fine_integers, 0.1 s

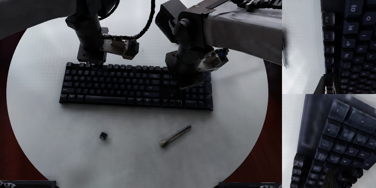R 301 -114 42, -1 0 -100, -95 -32 1, 0. L 362 114 52, 0 1 -100, -100 6 0, 15. Camera 59 -8 549, 38 0 -93, 1 -100 0
30081,-11371,4162,25438,-18331,-115,0,36152,11394,5178,-21531,22818,114,1531

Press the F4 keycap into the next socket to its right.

30249,-11198,1562,25343,-18363,-126,0,36095,11471,4696,-21541,22828,181,0
